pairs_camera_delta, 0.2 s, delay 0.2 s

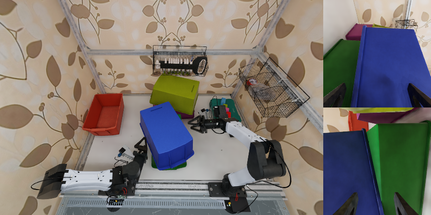R 182 110 842, -88 13 46, 43 62 66, 53. L -94 199 758, 21 -71 67, 7 -67 -74, 93. Camera 888, -1 -65 -76

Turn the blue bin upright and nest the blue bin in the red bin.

R: position x=-35 y=-2 z=-30 rotation rx=-1.3 ry=-13.1 rz=+4.5 grip=+1 | L: position x=+0 y=+0 z=+0 grip=+1
